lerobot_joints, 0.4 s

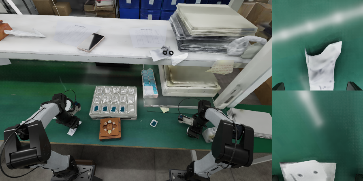R joints -14 96 54 -47 0 -78, 266 -376 654, 1 0 -100, 90 -44 1, 91. L joints 17 88 53 -51 0 34, 252 389 684, 7 2 -100, -29 -96 -4, 74. Camera -69 -8 1466, 62 1 -79, 4 -100 2
{"right_j1.pos": -14.1, "right_j2.pos": 96.3, "right_j3.pos": 54.2, "right_j4.pos": -47.2, "right_j5.pos": -0.2, "right_j6.pos": -78.0, "right_grip.pos": 99, "left_j1.pos": 17.2, "left_j2.pos": 88.1, "left_j3.pos": 53.0, "left_j4.pos": -50.6, "left_j5.pos": -0.1, "left_j6.pos": 34.3, "left_grip.pos": 80}

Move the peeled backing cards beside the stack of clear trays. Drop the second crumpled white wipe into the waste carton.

{"right_j1.pos": -13.9, "right_j2.pos": 98.5, "right_j3.pos": 54.3, "right_j4.pos": -47.8, "right_j5.pos": -0.1, "right_j6.pos": -78.3, "right_grip.pos": 100, "left_j1.pos": 17.3, "left_j2.pos": 91.0, "left_j3.pos": 50.1, "left_j4.pos": -48.7, "left_j5.pos": 0.0, "left_j6.pos": 34.2, "left_grip.pos": 80}
